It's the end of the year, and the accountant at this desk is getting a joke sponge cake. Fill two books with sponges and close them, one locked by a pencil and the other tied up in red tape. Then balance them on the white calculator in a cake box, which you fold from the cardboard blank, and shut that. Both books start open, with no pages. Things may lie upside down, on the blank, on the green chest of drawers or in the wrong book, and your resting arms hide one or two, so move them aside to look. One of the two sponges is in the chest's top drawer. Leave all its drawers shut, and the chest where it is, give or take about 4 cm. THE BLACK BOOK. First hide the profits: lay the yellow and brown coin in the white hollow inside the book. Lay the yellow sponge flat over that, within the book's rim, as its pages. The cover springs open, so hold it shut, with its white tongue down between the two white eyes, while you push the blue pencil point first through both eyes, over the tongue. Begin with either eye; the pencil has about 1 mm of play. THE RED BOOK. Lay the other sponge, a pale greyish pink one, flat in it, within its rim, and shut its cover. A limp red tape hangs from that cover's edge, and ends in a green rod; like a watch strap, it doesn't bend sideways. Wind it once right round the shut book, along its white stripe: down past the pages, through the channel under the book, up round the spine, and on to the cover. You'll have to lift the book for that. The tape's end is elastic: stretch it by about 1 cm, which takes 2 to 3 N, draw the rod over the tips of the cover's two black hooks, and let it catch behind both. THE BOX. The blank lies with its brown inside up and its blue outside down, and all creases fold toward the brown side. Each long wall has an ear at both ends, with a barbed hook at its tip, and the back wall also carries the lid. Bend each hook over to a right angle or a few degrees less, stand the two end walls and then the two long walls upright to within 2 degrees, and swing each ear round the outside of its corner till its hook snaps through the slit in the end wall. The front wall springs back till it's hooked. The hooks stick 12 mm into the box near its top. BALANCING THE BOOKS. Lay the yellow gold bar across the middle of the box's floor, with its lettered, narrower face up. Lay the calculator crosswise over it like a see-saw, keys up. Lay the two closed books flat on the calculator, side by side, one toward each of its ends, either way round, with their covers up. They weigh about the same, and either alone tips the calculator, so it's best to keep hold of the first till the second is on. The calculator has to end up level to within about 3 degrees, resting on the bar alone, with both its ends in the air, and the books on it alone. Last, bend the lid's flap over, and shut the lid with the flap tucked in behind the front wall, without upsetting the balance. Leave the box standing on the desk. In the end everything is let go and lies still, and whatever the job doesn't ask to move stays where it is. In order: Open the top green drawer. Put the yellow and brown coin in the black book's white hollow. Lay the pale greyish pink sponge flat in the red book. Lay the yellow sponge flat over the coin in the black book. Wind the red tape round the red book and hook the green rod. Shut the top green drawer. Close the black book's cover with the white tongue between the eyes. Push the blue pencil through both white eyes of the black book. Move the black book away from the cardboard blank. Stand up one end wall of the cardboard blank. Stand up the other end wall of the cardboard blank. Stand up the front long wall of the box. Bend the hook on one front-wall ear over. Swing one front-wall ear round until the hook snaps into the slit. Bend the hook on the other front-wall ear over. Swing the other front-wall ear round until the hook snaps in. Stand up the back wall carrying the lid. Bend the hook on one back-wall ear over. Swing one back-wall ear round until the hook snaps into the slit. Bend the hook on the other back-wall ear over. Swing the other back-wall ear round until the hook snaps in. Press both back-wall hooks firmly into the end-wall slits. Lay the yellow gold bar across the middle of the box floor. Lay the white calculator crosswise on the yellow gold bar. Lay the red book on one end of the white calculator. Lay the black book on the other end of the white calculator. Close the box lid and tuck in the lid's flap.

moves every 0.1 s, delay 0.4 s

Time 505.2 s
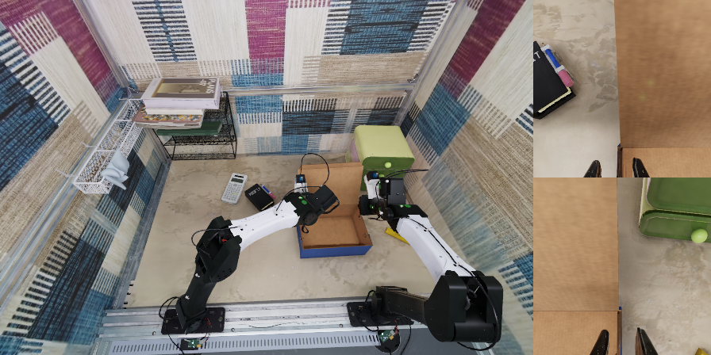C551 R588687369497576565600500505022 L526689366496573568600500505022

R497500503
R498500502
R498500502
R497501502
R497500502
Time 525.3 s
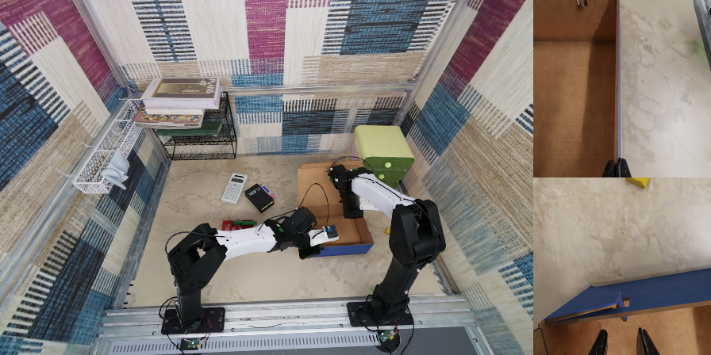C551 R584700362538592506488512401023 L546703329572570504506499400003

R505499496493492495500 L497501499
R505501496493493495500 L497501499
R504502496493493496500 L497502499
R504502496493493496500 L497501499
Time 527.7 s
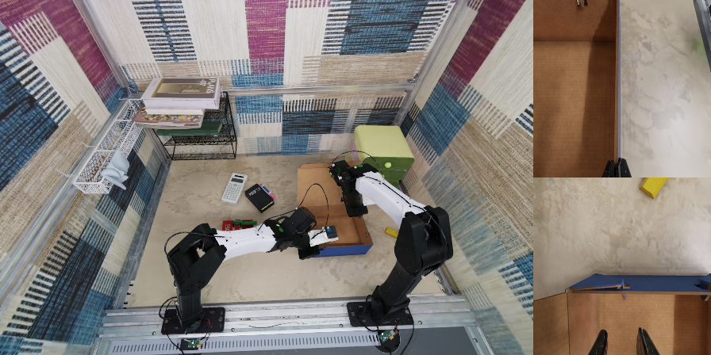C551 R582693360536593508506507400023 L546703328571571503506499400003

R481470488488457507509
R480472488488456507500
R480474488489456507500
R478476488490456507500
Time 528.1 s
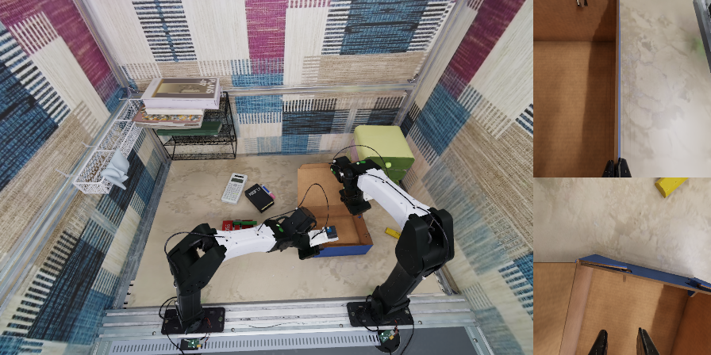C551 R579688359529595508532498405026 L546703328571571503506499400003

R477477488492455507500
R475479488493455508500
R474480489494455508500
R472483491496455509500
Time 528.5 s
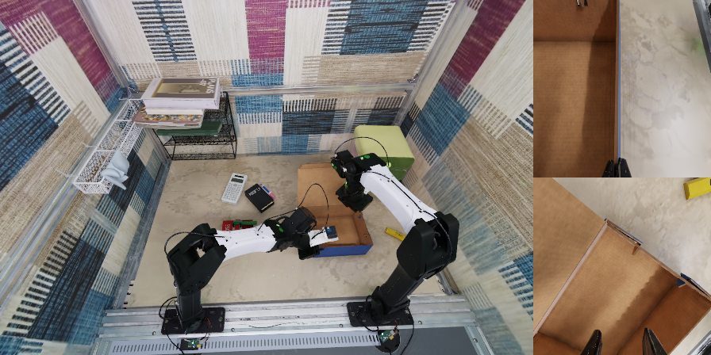C551 R574681358520598506565492424032 L546703328571571503506499400003

R471485492497455509500
R469489495498455509500
R468490498500455510500
R466493503502455510500
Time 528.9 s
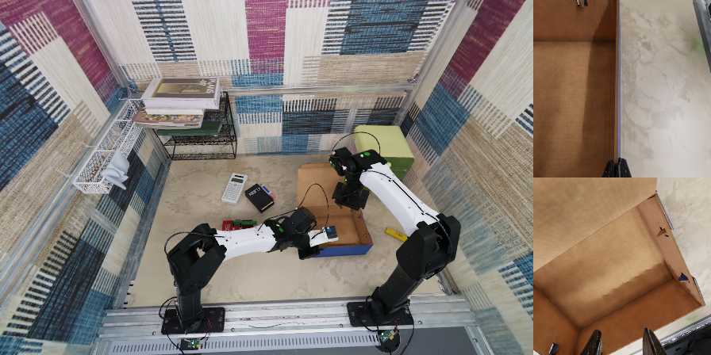C551 R567678355511599504590492456032 L546703328571571503506499400003

R465497506503455510500
R464502508504455510500
R464507508504455510500
R465512506503455510500
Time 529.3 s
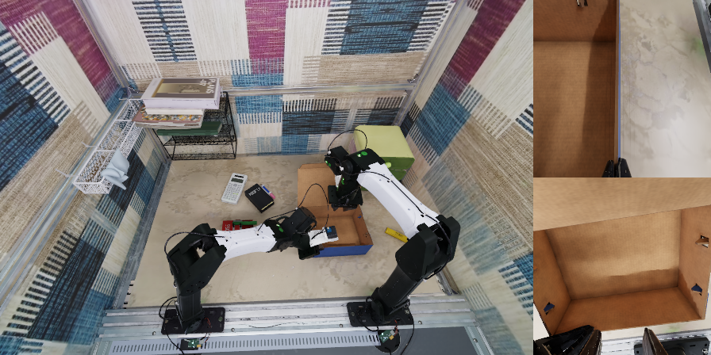C551 R559676353501600503600499495032 L546703328571571503506499400003

R467516503503455510500
R468519503504456510500
R468518504506456511500
R468517506508456512500
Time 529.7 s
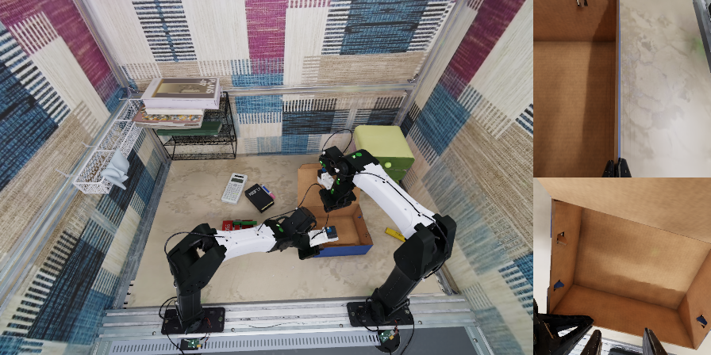C551 R551676354492600503594506534032 L546703328571571503506499400003

R468517506510455512500
R469518506511455513500
R469519507512455513500
R470519507513456514500
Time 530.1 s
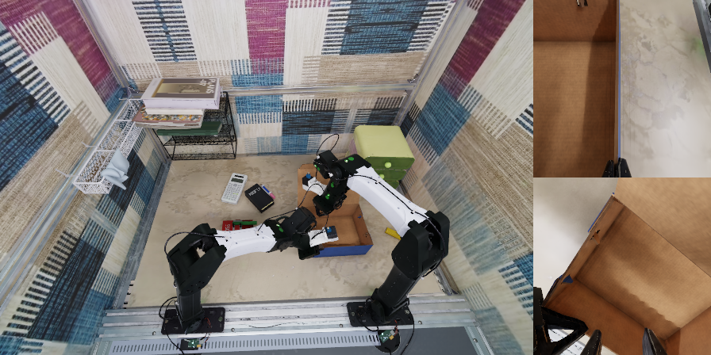C551 R544682353484599500573512567032 L546703328571571503506499400003

R470519507514456514500
R472517506514460513500
R474514506513464512500
R477509505511472511500
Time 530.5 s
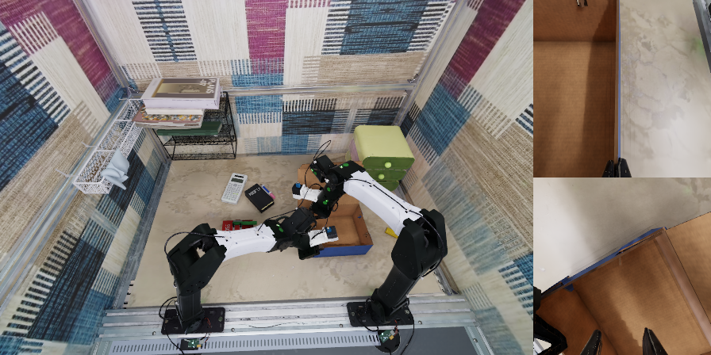C551 R538688354476597500541511590032 L546703328571571503506499400003

R480506504508478509500
R484504502505484507500
R487502500503489506500
R491497500503493504500
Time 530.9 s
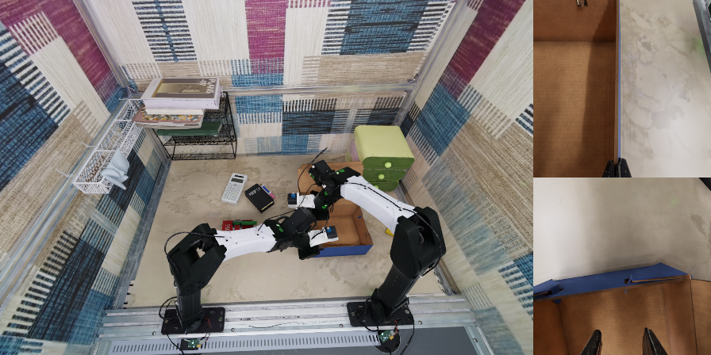C551 R534693355467595500509503600032 L546703328571571503506499400003

R494493501503496503500
R495493501502497503500
R495493501502497503500
R494493501502497503500
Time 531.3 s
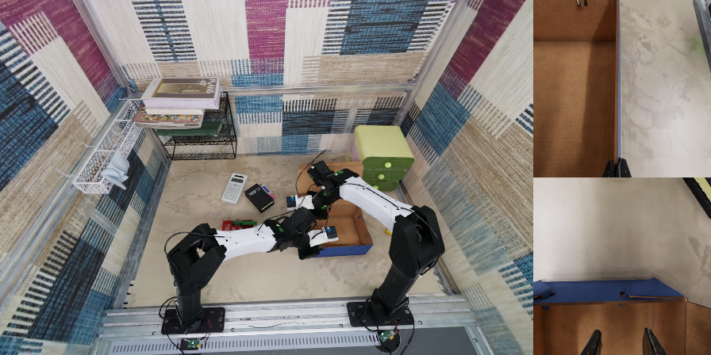C551 R532694356464593501497498600032 L546703328571571503506499400003

R494493501502497503500
R494493501502497503500
R494493501502497503500
R494493501502497503500
R495493501502497503500
R495493501502497503500
R495494501502498503500
R496494501502498502500
R496494501501498502500
R496494501501499502500
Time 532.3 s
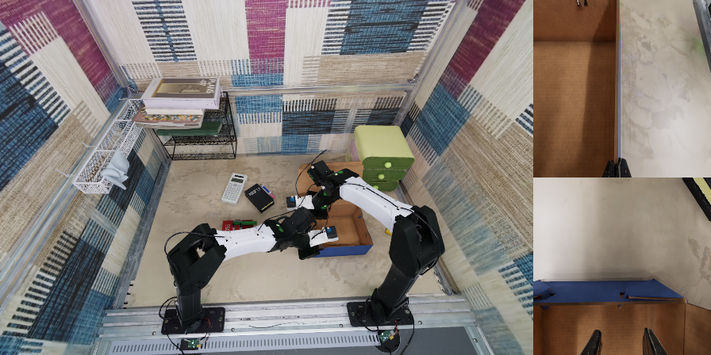C551 R532694356464593501496497600032 L546703328571571503506499400003

R496495501
R496496500
R497496499
R497497499
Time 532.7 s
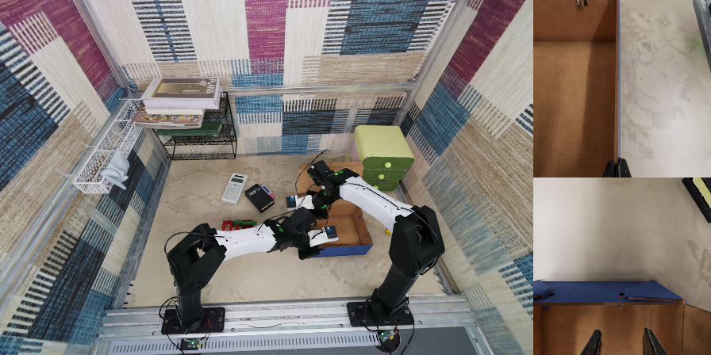C551 R532694356463593501495497600032 L546703328571571503506499400003

R497497499
R497496499
R497497499
R497497499
R497497499
R497497499
R497497499
R498505500
R500514501
R502522502
R504529501498500500500
R503528502
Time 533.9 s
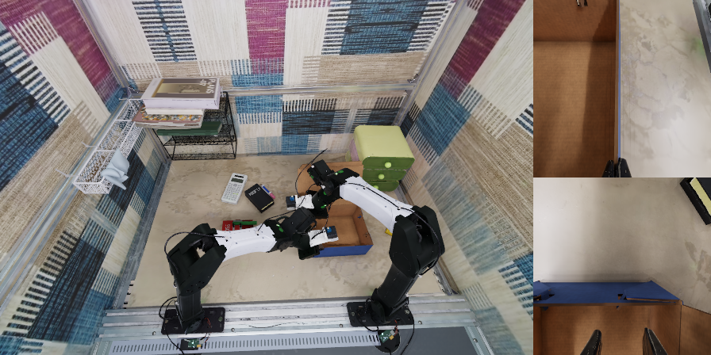C551 R531693356463593501495496600032 L546703328571571503506499400003

R501527503
R500528502
R500528501498501499500
R500524501
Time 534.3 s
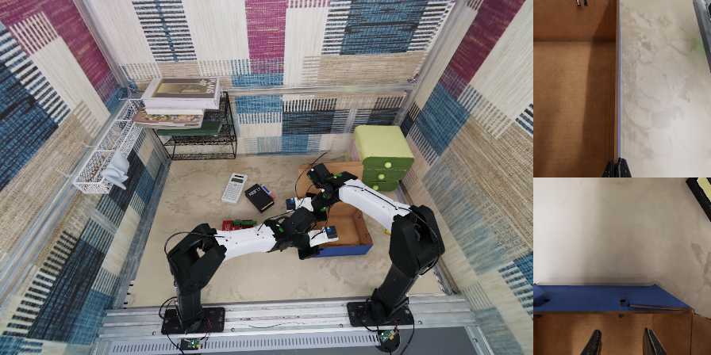C551 R531697356462592501494496600032 L546703328571571503506499400003

R499518502
R497515501499502498500
R498514500498502498500
R499513499498502498500
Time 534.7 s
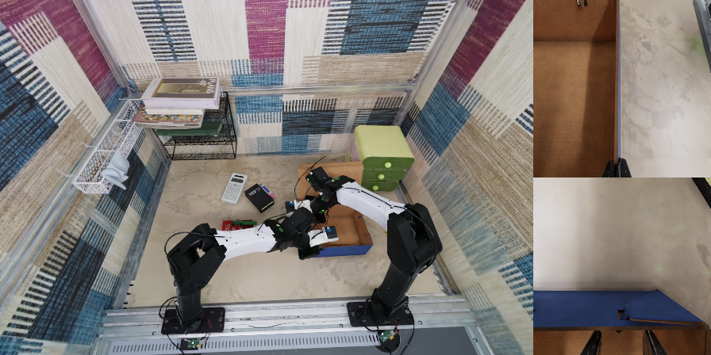C551 R530702356461592502494496600032 L546703328571571503506499400003

R501508499
R501504499499501499500
R501504499
R501504499
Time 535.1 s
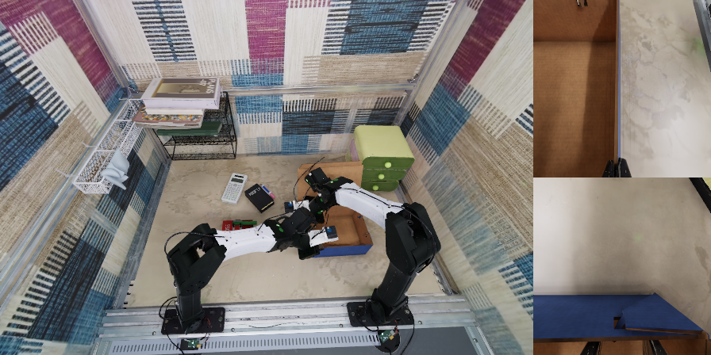C551 R530703357461592503494495600032 L546703328571571503506499400003

R501504499
R501504499
R500504499
R500504499
R501504499
R501504499
R501504499
R501504499
R501504499
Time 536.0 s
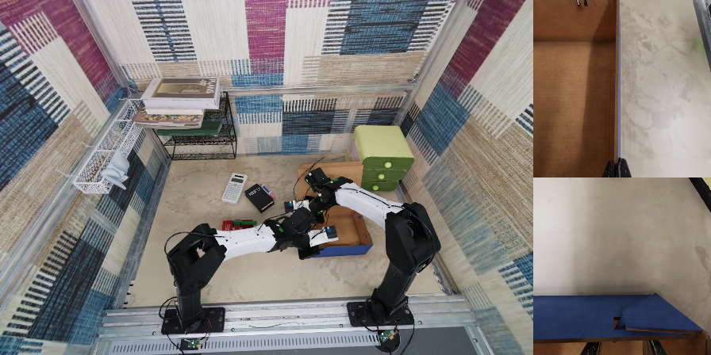C551 R529703357461592503495495600032 L546703328571571503506499400003

R501504499
R501504499
R501504499500500499468
R501504499499500499468
R500503500500500500488
R500502499
R500502499
R500502499
R500502499
